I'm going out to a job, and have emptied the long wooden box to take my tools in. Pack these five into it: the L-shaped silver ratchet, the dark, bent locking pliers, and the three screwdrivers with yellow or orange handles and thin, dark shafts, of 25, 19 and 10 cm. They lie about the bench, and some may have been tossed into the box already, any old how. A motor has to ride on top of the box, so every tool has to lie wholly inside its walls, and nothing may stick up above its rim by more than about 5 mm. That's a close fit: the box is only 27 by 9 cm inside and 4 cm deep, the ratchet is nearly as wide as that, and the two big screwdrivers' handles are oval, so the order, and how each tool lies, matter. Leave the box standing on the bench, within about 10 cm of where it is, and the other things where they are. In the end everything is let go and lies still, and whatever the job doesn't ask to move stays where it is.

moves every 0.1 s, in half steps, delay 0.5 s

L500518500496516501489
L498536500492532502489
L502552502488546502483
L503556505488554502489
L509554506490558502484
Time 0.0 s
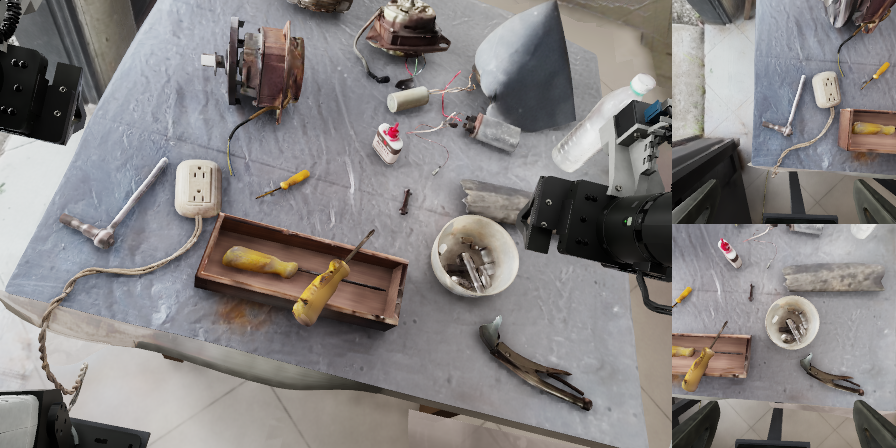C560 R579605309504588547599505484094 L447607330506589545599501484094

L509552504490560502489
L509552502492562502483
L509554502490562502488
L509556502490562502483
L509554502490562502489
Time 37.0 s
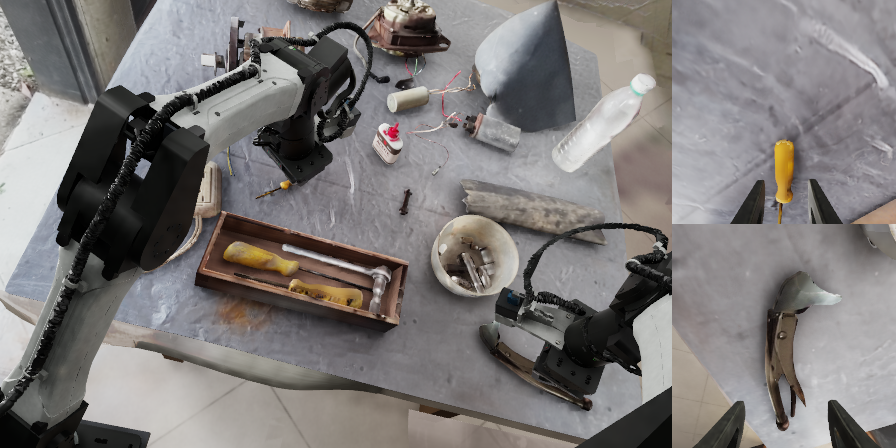C560 R604664289502600506553494584058 L516673360514598511562500422031

L502514500
L502512500
L502506500
hold
hold
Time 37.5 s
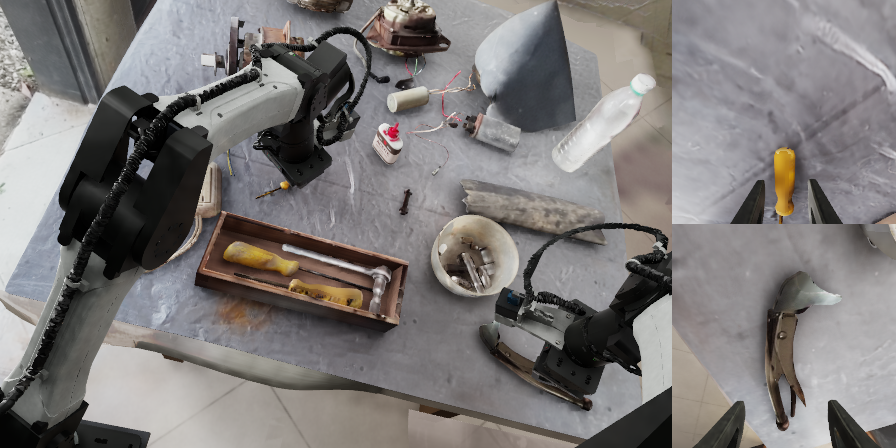C560 R604664289502600506553494584058 L517675361514598511562500421031

hold
hold
L500500498500500500469
L500500498500500500469
L500498498500500500487
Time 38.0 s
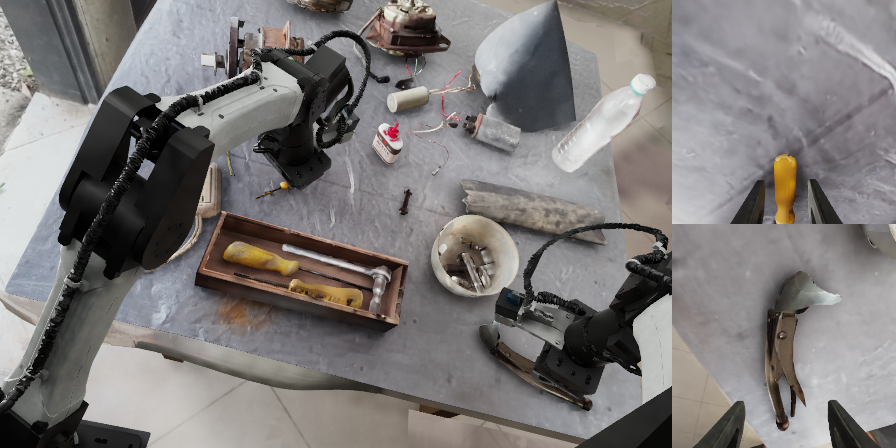C560 R604664289502600506553494584058 L517676361514598512562501421031

L500498498500500500487
L500476498500504500487
L499452496500508500490
L500434488500518500490
L500418482500528500490
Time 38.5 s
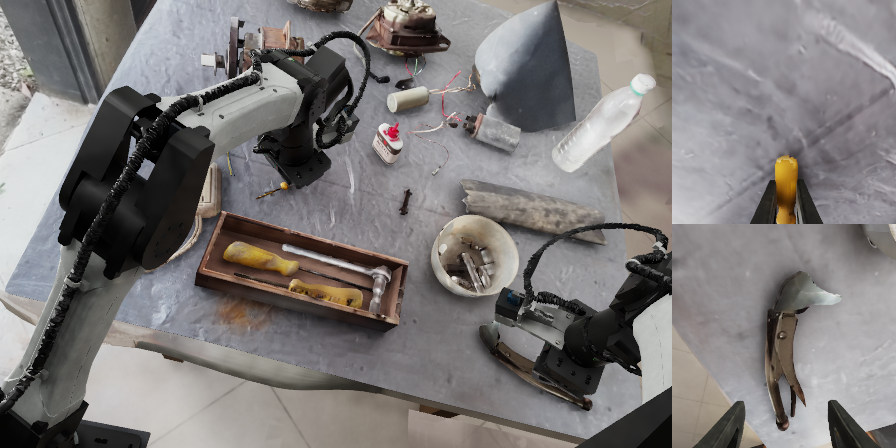C560 R604664289502600506553494584058 L517676361514598512562501421014

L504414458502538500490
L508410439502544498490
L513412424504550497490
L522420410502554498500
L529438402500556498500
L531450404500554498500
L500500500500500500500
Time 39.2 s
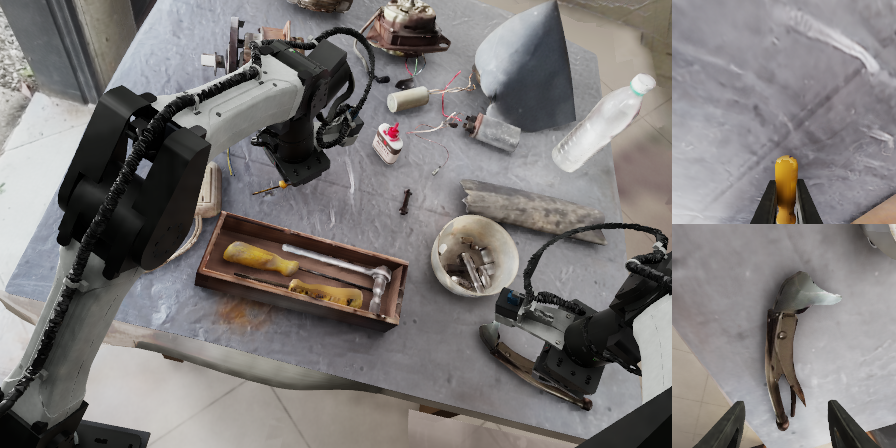C560 R604664289502600506553494584058 L516672358514599508551500414007

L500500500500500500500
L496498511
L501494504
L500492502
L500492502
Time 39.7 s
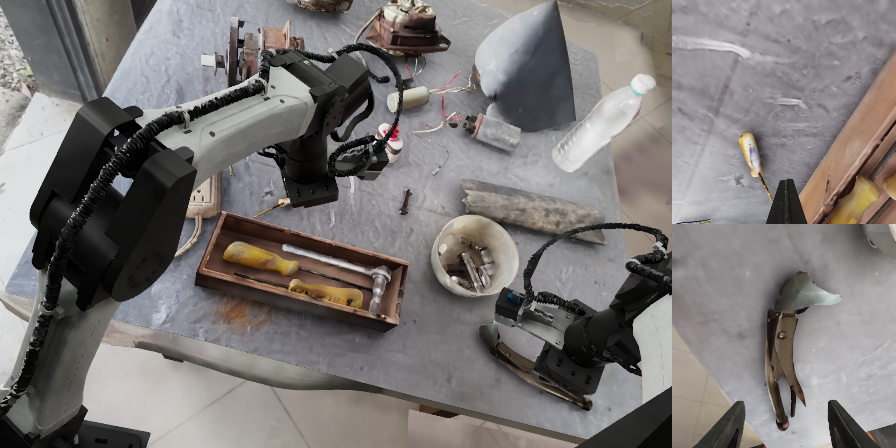C560 R604664289502600506553494584058 L521666343516599503523499403000

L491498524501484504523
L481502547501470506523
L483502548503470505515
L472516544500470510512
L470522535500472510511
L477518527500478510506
